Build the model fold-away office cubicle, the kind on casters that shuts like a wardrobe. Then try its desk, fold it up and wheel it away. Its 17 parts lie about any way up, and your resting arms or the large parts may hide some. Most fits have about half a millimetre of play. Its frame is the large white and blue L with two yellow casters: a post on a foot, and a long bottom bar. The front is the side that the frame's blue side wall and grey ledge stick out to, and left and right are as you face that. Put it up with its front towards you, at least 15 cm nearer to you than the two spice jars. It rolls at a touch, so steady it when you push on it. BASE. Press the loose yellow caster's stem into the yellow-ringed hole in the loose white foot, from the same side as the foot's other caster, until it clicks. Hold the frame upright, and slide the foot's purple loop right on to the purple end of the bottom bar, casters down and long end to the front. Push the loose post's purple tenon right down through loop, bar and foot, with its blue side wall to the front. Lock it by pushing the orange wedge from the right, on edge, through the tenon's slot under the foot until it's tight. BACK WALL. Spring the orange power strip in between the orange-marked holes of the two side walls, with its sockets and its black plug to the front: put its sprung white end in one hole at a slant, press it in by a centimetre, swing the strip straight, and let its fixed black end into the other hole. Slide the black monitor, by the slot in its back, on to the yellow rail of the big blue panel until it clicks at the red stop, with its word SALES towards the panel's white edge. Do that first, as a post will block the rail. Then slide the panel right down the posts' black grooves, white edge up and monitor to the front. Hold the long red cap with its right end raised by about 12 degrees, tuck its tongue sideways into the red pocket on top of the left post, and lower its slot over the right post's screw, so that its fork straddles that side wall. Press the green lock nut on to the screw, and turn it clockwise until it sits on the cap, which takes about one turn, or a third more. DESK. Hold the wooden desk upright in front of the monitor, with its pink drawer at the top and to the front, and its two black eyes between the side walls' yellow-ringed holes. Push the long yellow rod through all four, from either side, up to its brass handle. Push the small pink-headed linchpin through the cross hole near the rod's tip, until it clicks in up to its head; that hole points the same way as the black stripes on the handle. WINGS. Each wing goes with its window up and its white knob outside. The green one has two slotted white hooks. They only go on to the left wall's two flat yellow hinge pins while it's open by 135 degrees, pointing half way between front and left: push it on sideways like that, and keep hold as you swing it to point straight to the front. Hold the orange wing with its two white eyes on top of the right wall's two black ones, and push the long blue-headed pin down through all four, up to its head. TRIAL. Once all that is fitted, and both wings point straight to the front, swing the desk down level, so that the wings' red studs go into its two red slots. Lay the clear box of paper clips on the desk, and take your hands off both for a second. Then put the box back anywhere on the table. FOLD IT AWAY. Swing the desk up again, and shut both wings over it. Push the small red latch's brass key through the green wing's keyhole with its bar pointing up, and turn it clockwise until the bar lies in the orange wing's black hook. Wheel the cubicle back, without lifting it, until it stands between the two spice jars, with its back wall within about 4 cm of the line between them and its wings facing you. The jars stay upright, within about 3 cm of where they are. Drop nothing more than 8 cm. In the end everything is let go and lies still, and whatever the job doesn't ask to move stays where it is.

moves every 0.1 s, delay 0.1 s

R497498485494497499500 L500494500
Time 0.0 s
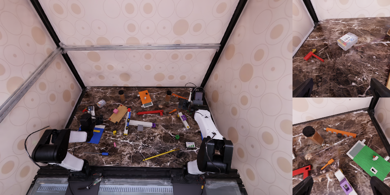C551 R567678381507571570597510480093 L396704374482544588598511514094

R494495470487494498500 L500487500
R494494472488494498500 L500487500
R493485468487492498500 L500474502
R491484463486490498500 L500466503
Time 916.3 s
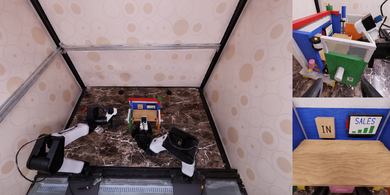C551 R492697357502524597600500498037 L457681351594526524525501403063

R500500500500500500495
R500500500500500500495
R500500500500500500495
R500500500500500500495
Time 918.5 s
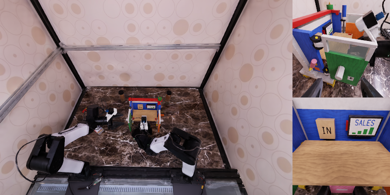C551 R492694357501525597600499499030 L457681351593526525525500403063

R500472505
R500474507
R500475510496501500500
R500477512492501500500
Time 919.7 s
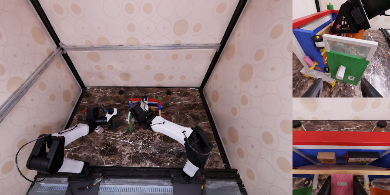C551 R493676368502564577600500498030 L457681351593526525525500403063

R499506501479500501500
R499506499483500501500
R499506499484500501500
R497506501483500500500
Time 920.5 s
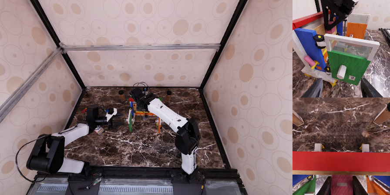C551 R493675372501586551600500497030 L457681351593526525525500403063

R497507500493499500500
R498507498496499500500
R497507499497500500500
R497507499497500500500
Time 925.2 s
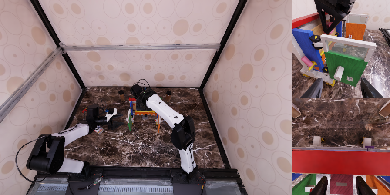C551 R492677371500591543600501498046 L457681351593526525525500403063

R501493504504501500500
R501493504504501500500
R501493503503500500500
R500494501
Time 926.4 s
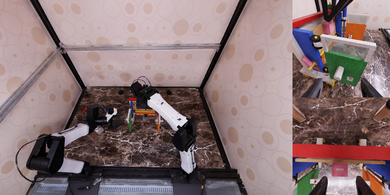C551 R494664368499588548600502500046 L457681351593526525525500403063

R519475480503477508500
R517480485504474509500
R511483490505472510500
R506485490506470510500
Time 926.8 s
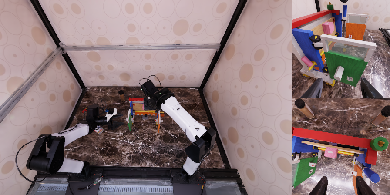C551 R504657362484585549598508518046 L457681351593526525525500403063

R504484490506469511500
R503483489507468511500
R503481488508467512500
R503482486508467512500
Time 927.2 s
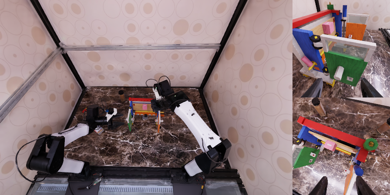C551 R511654359466581548590514541046 L457681351593526525525500403063

R503482485508466512500
R502482484508466511500
R502483482508465512500
R503486478507465512500
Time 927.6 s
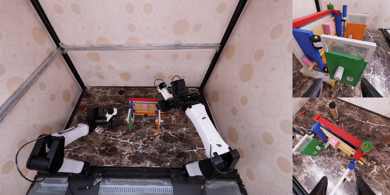C551 R517649358449574544576516562046 L457681351593526525525500403063

R504490476507465513500
R504493475508466513500
R502509477510469514500
R500524480511472515500
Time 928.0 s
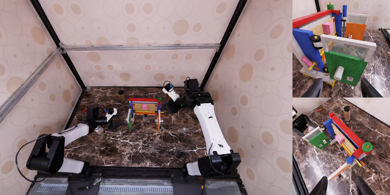C551 R524648354434566535557515581046 L457681351593526525525500403063

R497525484510477514500
R495520490514482513500
R495518493516486513500
R495521493515489512500
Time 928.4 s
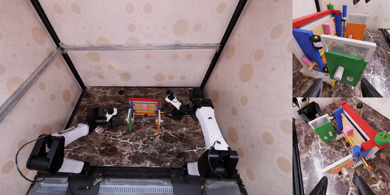C551 R526663350425560527543515589046 L457681351593526525525500403063

R497522496514491511500
R496519498514492510500
R496516499513492510500
R496511499512493510500
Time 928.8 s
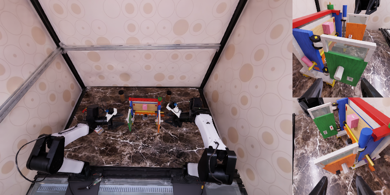C551 R527674348421555528539509592046 L457681351593526525525500403063

R496506500511494509500
R496504499509494509500
R496502499507495508500
R495501498505495508500
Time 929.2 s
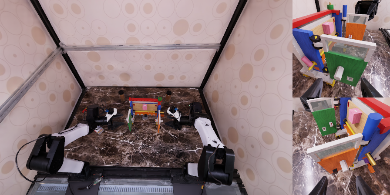C551 R528679348419551530536502593046 L457681351593526525525500403063

R495502497503496508500
R495502497502496508500
R496503497502496508500
R496503497501496508500
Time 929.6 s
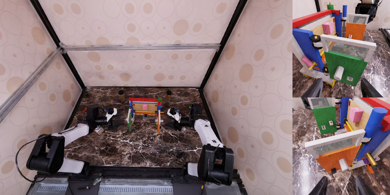C551 R528681348419549531535498594046 L457681351593526525525500403063

R495501497500496508500
R494498496500497508500
R494495496500497508500
R494495496499497508500
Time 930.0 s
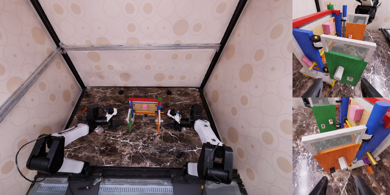C551 R528683348418548531534497594046 L457681351593526525525500403063

R494493496499497508500
R495493496499497508500
R495495496498497507500
R496497497498498505500
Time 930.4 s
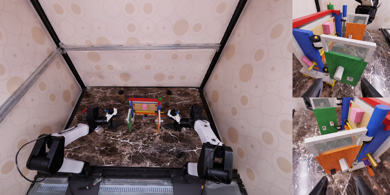C551 R527682348416544531533498594046 L457681351593526525525500403063

R497498497498499503500
R499498498
hold
hold
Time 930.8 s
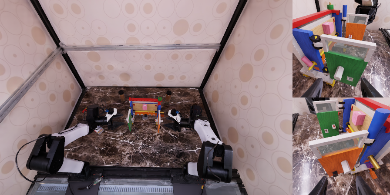C551 R527682347414542529532501595046 L457681351593526525525500403063

hold
hold
hold
R500500501501500499462 L500500500500500500460
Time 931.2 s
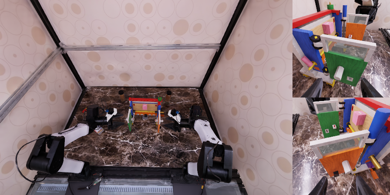C551 R527682347414542529532501595046 L457681351593526525525500403063

R500499501501500499462 L500499500500500500460
R500499501501500499479 L500500500500500500462
L500500500500500500482
L500500500500500500492
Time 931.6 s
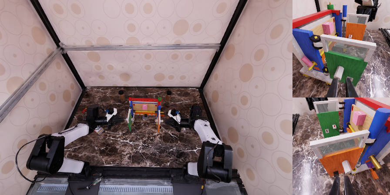C551 R527682347414542529532501595005 L457681351593526525525500403005

hold
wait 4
R497500501501502500500
R493499501501504500500
R489501500501506500500
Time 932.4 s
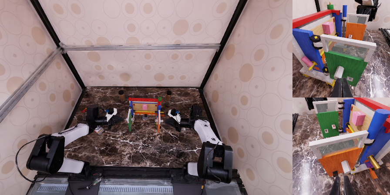C551 R526681348415542531533498594005 L457681351593526525525500403004

R487504499499507500500
R487505501498508501500
R489505504498509501500
R490505504499510501500
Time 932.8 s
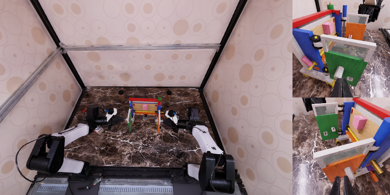C551 R522681346416542535538498593005 L457681351593526525525500403004

R491504504499511501500
R492503504499512501500
R492502505499513501500
R487503506499519501500
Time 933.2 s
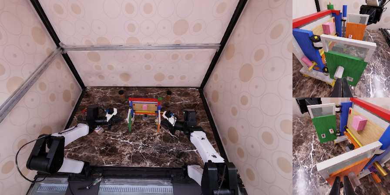C551 R518681345420542542546498589005 L457681351593526525525500403004

R482503507499524501500
R480502511500528502500
R483499519500533503500
R487499526501536503500
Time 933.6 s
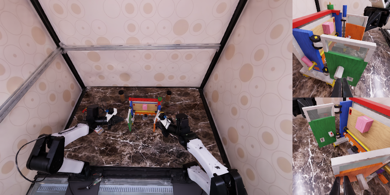C551 R509682343428544554559498581005 L457681351593526525525500403004

R490498528501538503500
R493498532502539503500
R495497534502539504500
R497490538504539504500
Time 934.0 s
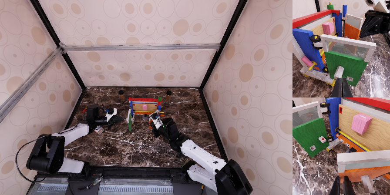C551 R501686347446548569578499562005 L457681351593526525525500403004

R498481538507537506500
R501480531508529506500
R503483527507526506500
R504486523506523505500
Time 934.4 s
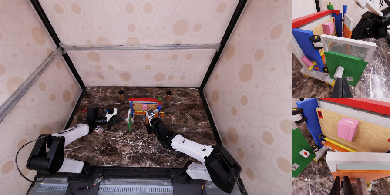C551 R499685355467547582592497539005 L457681351593526525525500403004

R500488521505520505500
R500490518505518504500
R502493513504513504500
R502494510503511503500
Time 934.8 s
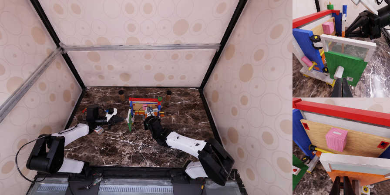C551 R499683359478544587597498525005 L457681351593526525525500403004

R502495508503509503500
R500495508503508502500
R499497507502508501500
R499497508502508501500
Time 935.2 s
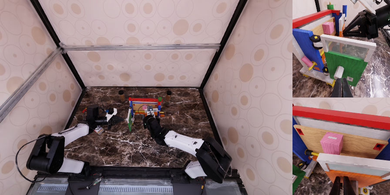C551 R499682361483544588598499520005 L457681351593526525525500403004

R499497508502508501500
R501498507502508501500
R501498507502508501500
R500498505502506501500
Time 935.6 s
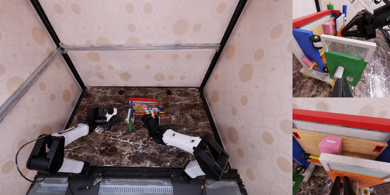C551 R499682362487544589599499515005 L457681351593526525525500403004

R500498505502505501500
R500499503502504501500
R500498503502504501500
R499498503502503501500
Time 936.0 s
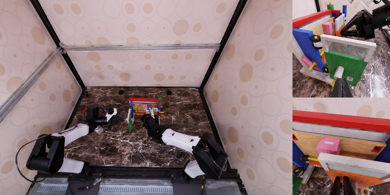C551 R499682363488543589599499513005 L457681351593526525525500403004

R499498503502503501500
R499498503502502501500
R500498502
R499497502
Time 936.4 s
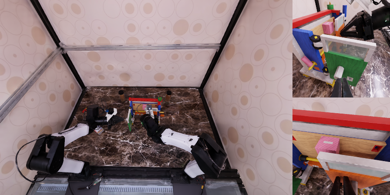C551 R499682363490543590599498512005 L457681351593526525525500403004

R499496502
R499497501
R499498501
R499498501
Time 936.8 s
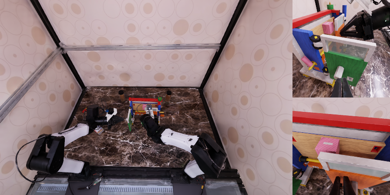C551 R499682363490542590599499511005 L457681351593526525525500403004

hold
hold
hold
hold
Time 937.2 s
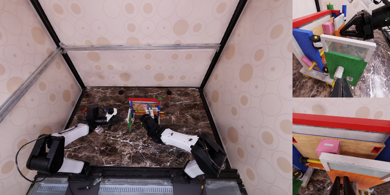C551 R498681363490542590599500511005 L457681351593526525525500403004

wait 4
R501498494 L506499499500497500500
R502495488 L513499497500494499500
R505492480 L518498497501491499500
R509489472 L519496500502489499500
R525493472497496498500 L514493507503487500500
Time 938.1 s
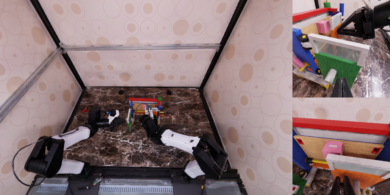C551 R497677360488538591599503512005 L462683347593527527528498404004

R540502475495492495500 L509493509503487500500
R545509479493490493500 L504494510503488499500
R544512483492487491500 L503496509502489499500
R539516483490483490500 L504497507502489499500
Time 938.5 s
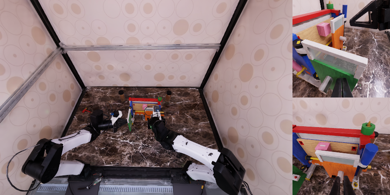C551 R510671355484537592599505516005 L465682347590527535537498407004

R540521482489481489500 L505495506503490500500
R525523483489483490500 L503494506503492499500
R521525478489480490500 L506494508503488499500
R521528474488478490500 L510495507503485499500
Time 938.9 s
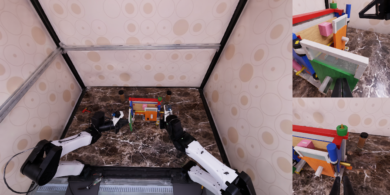C551 R523670354477540589597501525005 L467682347587527541543498410004

R531528471488477490500 L514495506503482499500
R519523473490480493500 L507493509503484499500
R512522469490477495500 L505492514503481498500
R512522465490475497500 L506492516503480498500
